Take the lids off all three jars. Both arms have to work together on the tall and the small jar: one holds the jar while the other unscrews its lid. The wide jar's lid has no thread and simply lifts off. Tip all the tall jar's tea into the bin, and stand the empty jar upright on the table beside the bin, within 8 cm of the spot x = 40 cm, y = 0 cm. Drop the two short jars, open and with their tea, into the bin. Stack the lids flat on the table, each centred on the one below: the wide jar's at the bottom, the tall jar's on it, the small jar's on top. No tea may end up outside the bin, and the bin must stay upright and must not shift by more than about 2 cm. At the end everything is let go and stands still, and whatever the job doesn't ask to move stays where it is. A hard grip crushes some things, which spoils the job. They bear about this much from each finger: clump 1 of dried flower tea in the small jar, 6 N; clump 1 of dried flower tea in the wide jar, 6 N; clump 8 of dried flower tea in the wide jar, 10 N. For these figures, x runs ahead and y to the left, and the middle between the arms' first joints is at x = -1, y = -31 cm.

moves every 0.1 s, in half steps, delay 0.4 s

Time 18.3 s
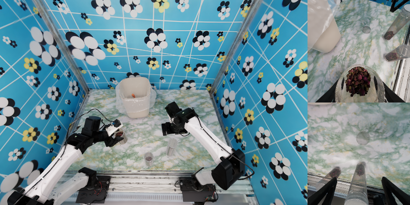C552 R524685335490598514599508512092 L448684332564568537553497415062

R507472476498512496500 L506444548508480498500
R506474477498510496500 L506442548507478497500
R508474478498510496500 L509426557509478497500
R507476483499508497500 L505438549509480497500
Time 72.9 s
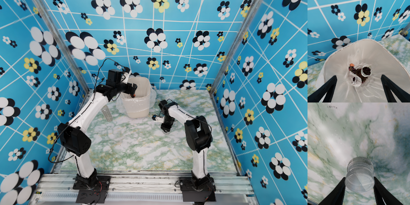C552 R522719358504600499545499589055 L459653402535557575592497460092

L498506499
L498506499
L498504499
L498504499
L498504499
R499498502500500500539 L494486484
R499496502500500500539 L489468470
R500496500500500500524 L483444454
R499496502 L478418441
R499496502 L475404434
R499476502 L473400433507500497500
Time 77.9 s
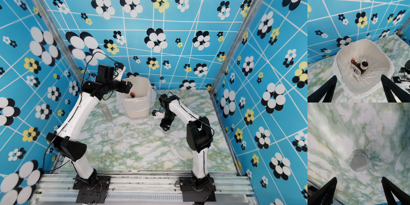C552 R522706359505600497545501589092 L454638390534558574592497460092

R497480501 L497490493
R497480501 L497490493
R497480501 L500490493
R496480499 L499490494
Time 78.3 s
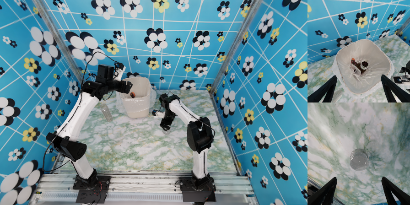C552 R522705359505600497545500589092 L454638390534558574592497460092

R497480501 L497490493
R497482501 L499490494
R498482499 L499490494
R498482499 L497490493
R498484499 L497490493
R497484501 L500490493
R496484499 L499490494
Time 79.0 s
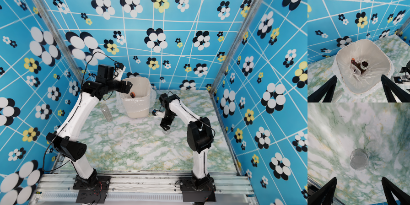C552 R522705359505600497545500589092 L454638390534558574592497460092

done
